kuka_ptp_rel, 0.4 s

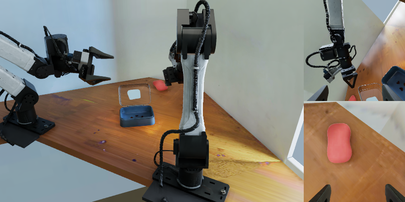R joints 24 112 72 -11 -13 -15, 434 -72 61, 46 45 -76, 70 -71 0, 71. L joints -33 52 10 41 38 50, 183 69 197, 32 -95 -2, -62 -19 -76, 73. Camera -513 -475 571, 76 41 -50, 47 -88 -1

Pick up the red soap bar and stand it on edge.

R: PTP_REL {A1 1.84, A2 2.40, A3 3.85, A4 -1.46, A5 0.28, A6 -0.03}
R: GRIP(71.9)
L: PTP_REL {A1 -1.46, A2 2.53, A3 0.64, A4 1.72, A5 -1.75, A6 0.38}
L: GRIP(72.2)
